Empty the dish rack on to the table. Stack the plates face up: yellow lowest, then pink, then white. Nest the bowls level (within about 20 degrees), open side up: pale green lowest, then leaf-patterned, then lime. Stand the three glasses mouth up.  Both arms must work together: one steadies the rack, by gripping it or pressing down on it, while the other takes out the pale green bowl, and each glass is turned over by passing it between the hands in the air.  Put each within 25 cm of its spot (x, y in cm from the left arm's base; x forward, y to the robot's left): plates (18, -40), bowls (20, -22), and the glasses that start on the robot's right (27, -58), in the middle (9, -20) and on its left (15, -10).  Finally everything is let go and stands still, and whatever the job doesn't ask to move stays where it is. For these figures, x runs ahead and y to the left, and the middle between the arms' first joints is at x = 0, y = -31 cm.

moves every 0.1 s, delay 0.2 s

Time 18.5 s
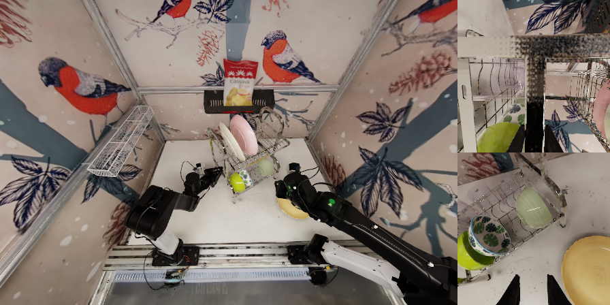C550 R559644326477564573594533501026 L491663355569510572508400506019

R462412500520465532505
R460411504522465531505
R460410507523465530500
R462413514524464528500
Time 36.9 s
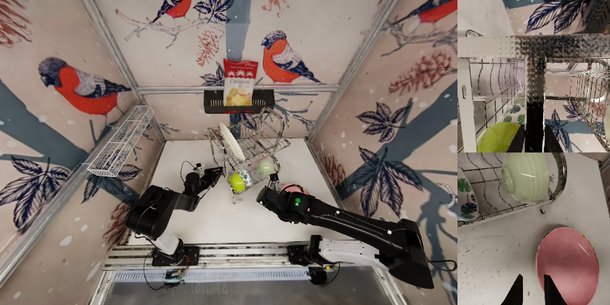C550 R556654318507572569597480510022 L491663355569510571508400506019

R469413506513472522506
R464406507515471525500
R455406510517469527506
R448408512518468528500
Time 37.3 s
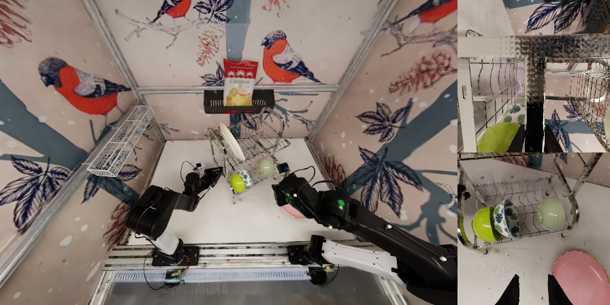C550 R548628319469562572593503538030 L491663355569510571508400506019

R440414517522466528500
R435417522525466528500
R435429526527469525500
R437433528528473523500
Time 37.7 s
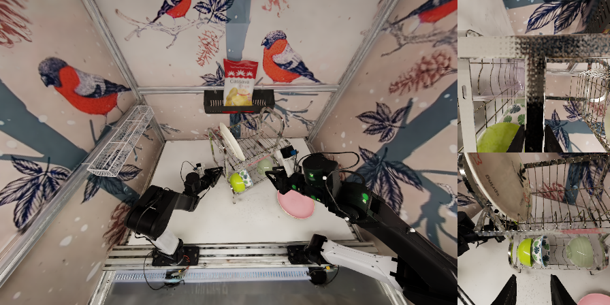C550 R533611325437543564576518563033 L491663355569510571508400506019

R451442522525481519500
R465449516521488515500
R481453509517494512500
R491457505514497510500
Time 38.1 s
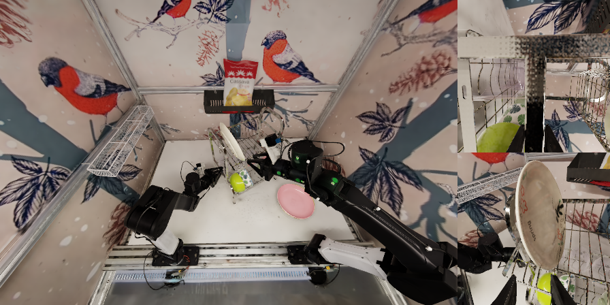C550 R520607331422529555561518577033 L491663355569510571508400506019

R496462504511499509500
R497466504510500507500
R498469505509501507500
R498470505509501506500
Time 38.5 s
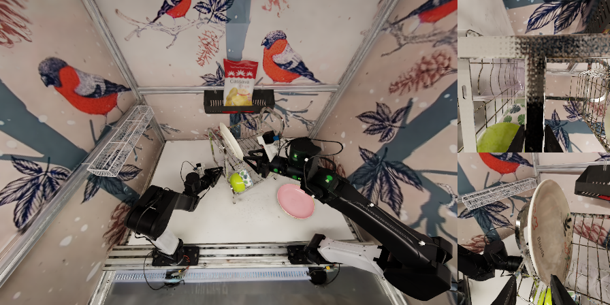C550 R518603331419523554558516580033 L491663355569510572508400506019

R499475504507501506500
R499484503505501504500
R500493503502501502500
R500498502
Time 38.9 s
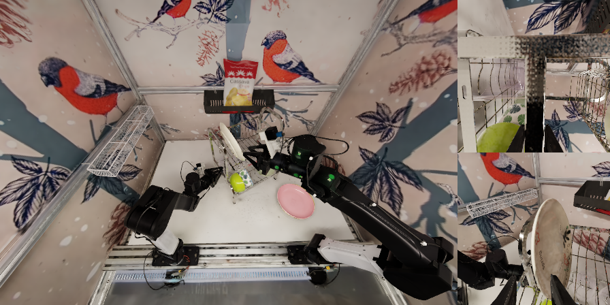C550 R517596332418516555557514581033 L491663355569510572508400506019

hold
hold
hold
hold
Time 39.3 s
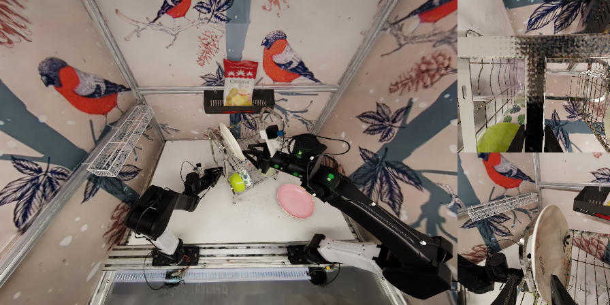C550 R517596333418515555557514581033 L491663355569510572508400506019

R498502504
R494502506500502499500
R487504511
R484504514500503499500
R485503512
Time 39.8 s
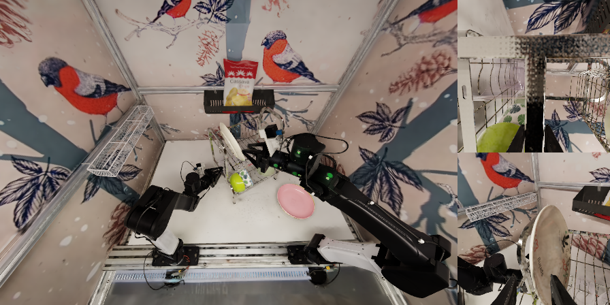C550 R516596335419516557559513580033 L491663355569510572508400506019

R486501508
R489498506
R489497505
R490498504
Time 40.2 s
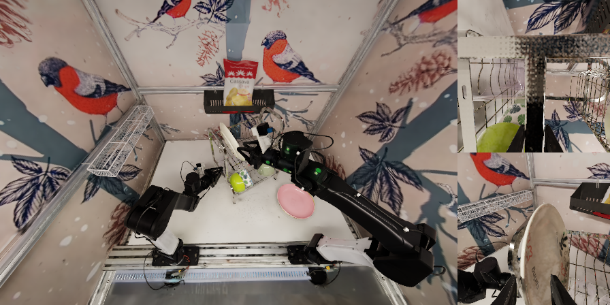C550 R512598339421517559561513578033 L491663355569510572508400506019

R492499502
R492499501
R491499501
R490499502
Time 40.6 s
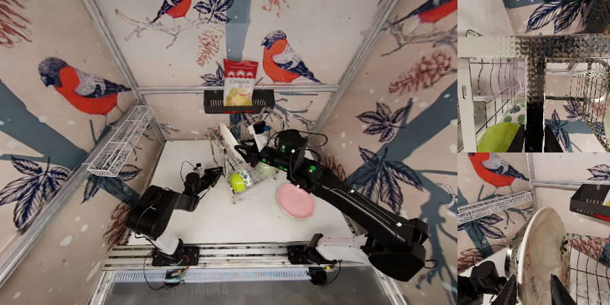C550 R510598341421517559561513578033 L491663355569510572508400506019

R492500501
R494500500
R496499498
R497498497
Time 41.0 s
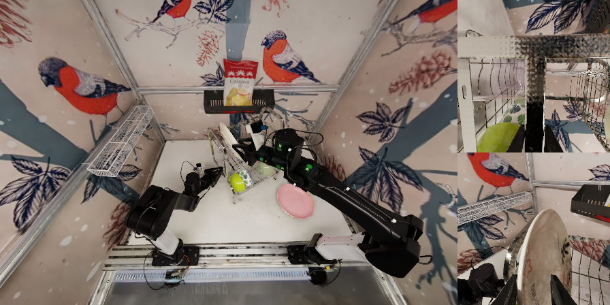C550 R508599342421517559561513578033 L491663355569510572508400506019

R497498497
R497499497
R497499498
R498499499
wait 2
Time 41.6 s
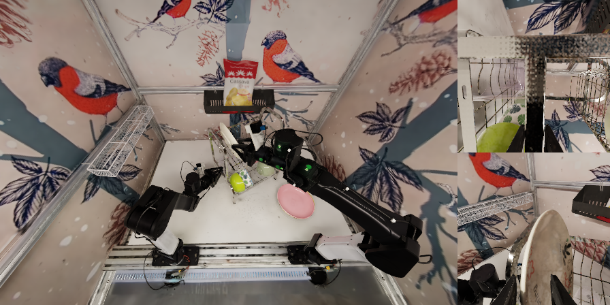C550 R507598342420516558560513579033 L491663355569510572508400506019

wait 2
R499501499500500500491
R499500498500499500491
R498500497500499500485
R498500497500499500489
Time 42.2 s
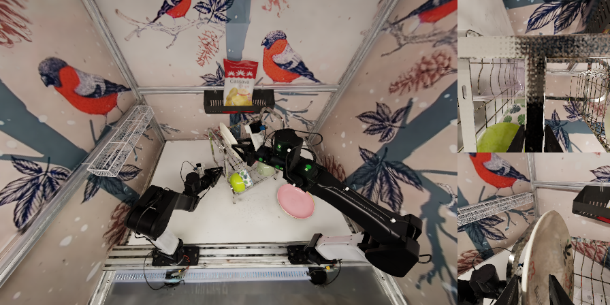C550 R507598341420516558560513579022 L491663355569510572508400506019

R498500497500499500480
R500501499500500500486
R501501501500500500493
R501502500500500500493
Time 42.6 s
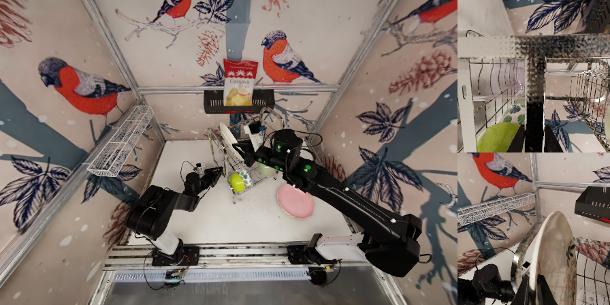C550 R506598341420515558560512579007 L491663355569510572508400506019

R501502500500500500493
R501496500
R501490500
R501475500
R500461499
R501447498
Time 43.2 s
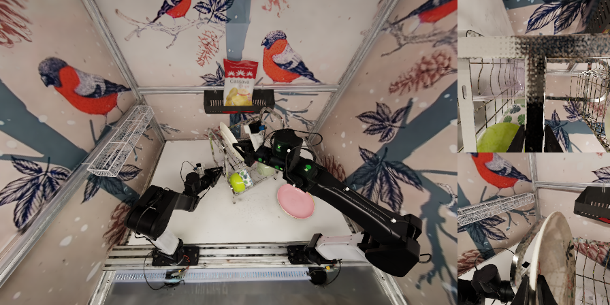C550 R506597341420517558560513579007 L491663355569510572508400506019

R502436495503498503493
R510431492505499504494
R518431489506501504494
R538440483507505502494
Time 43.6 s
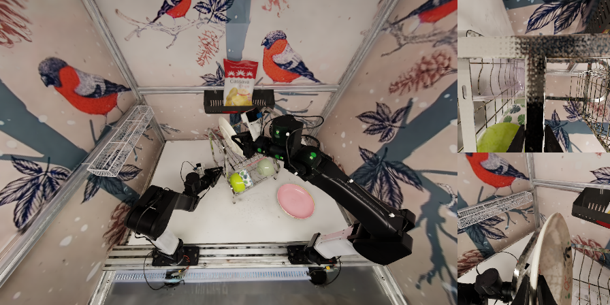C550 R505585343422522558561513578007 L491663355569510572508400506019

R553450480508509499494
R569461475508514496494
R585462469509518495494
R593461461510519494494
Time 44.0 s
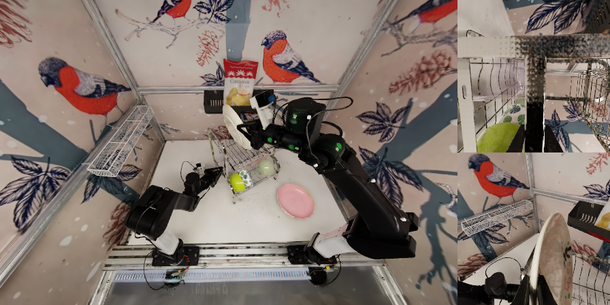C550 R516576338427526563567510574007 L491663355569510572508400506019

R595462456511519494494
R590476455508519492494
R584494458505519490494
R575517464499519486494
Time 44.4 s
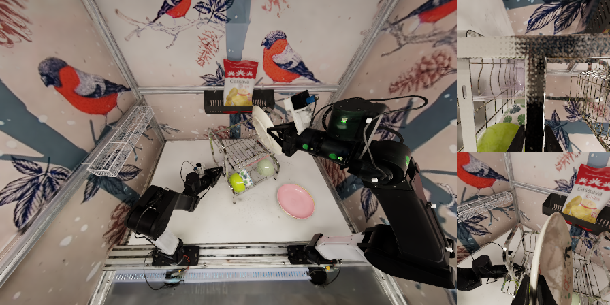C550 R539569327439528574577502563007 L491663355569510572508400506019

R569533469495519483494
R559550477491519479494
R552561483488519477494
R540568490486518475494
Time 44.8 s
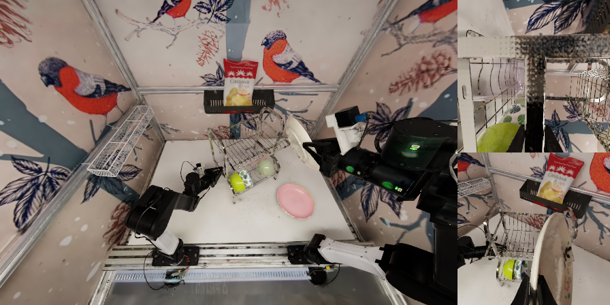C550 R560577315457540581587493549007 L491663355569510572508400506019

R534571496486519474494
R525572503487519473494
R520573508489520471494
R515572512493520470494
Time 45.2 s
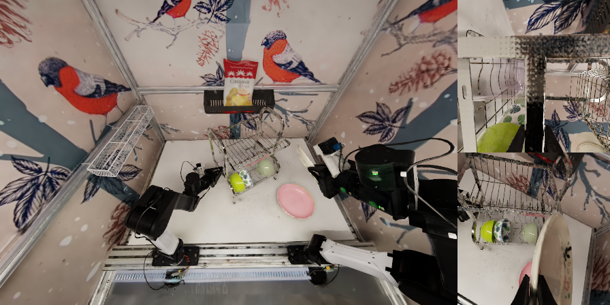C550 R568602311481565574587477543007 L491663355569510572508400506019

R510572514496520467494
R508572516501520466494
R507570517506519464494
R511565518511518465494
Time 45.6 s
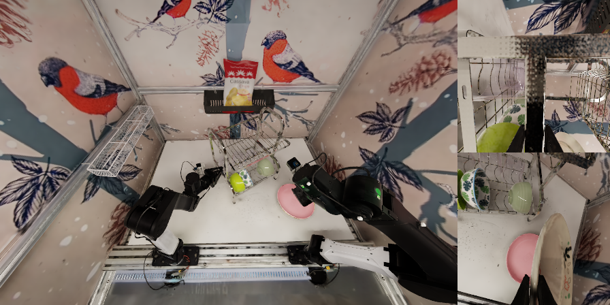C550 R566634314517576562580453536007 L491663355569510572508400506019

R514560518515516465494
R519556519518513466494
R522553518519511466494
R524545517518507470494
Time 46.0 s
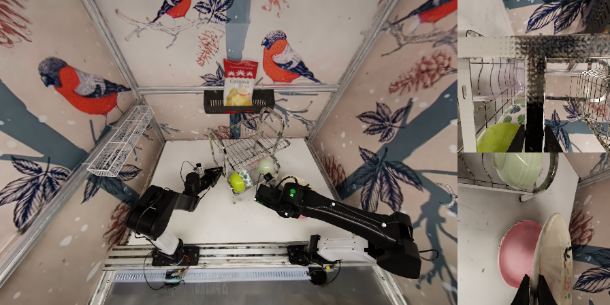C550 R566662317548565559568430522007 L491663355569510572508400506019

R524538516517504474494
R521519513514501480494
R519505510511499482494
R518490507509497484494
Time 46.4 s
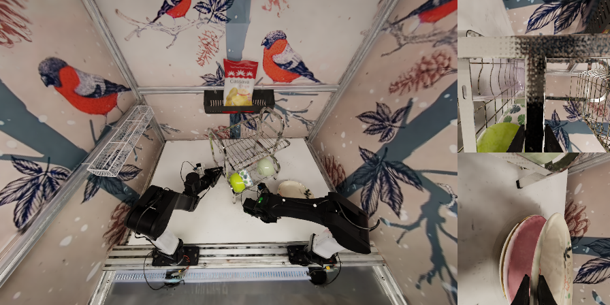C550 R568680320561553559559420511007 L491663355569510572508400506019

R519483504506496482494
R521480502503495481494
R522480501502495479494
R522480500501495479494
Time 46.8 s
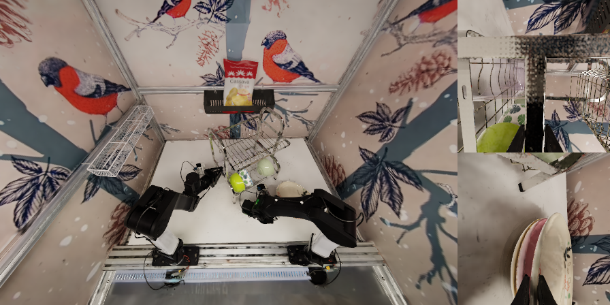C550 R566683321560551561562422504007 L491663355569510572508400506019

R523480500500495479494
R521480500500496479494
R518481500499496481494
R515483499499496484494
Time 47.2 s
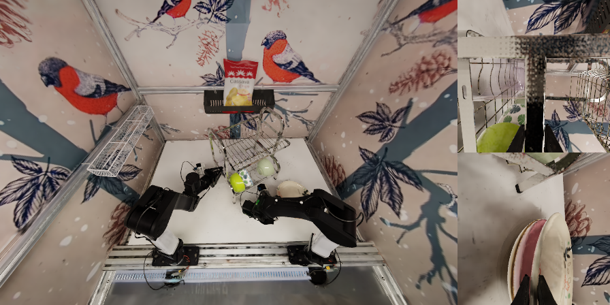C550 R568682322562548562559419504007 L491663355569510572508400506019

R511485499499497487494
R509489498498498490494
R507492498498499493494
R504496498498500496494
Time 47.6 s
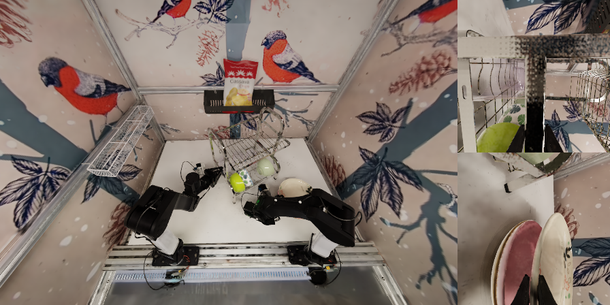C550 R571678322565540565549413505007 L491663355569510572508400506019

R502498498
hold
hold
hold
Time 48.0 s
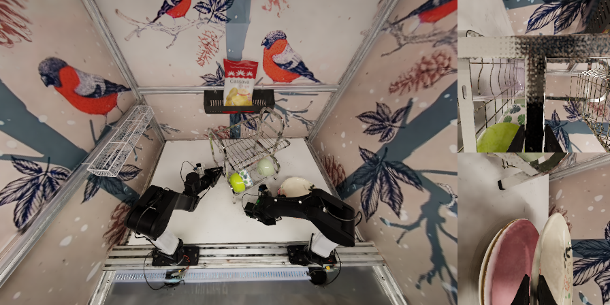C550 R572677321566538564545411506007 L491663355569510572508400506019

hold
hold
hold
hold
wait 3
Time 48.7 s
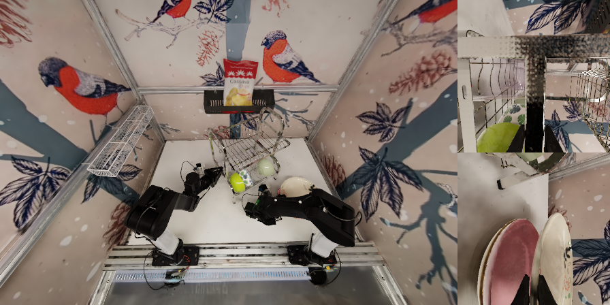C550 R572677322566538565546411506007 L491663355569510572508400506019

hold
R499507500498500503494
R498513500497500506494
R497520500497501508494
R498523499496501509494
R499522498496501508494
R499520498497500507494
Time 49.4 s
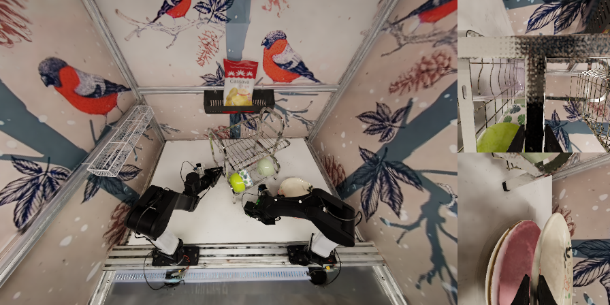C550 R571680322564542564550414506007 L491663355569510572508400506019

R499516499497500506494
R499515499498500504494
R500514499498500503494
R500514499
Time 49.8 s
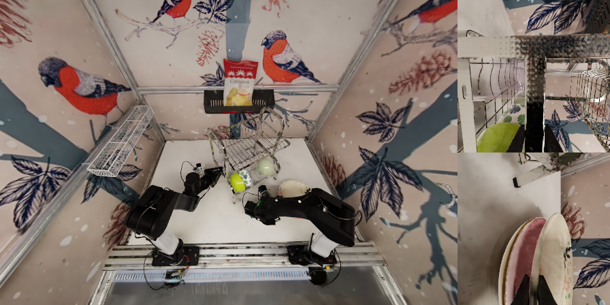C550 R571684322563547562555416507007 L491663355569510572508400506019

R502511498498499501514
R502508499
R503506499499500502509
R501508498499501505500
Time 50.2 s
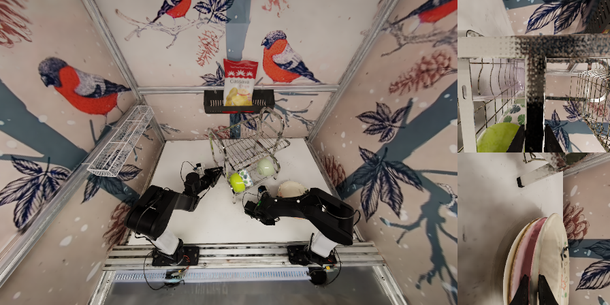C550 R571685322563545564552415509019 L491663355569510572508400506019

R501508498499502505500
R501508498499502505500
R501508498499502505500
R501508498499502505500
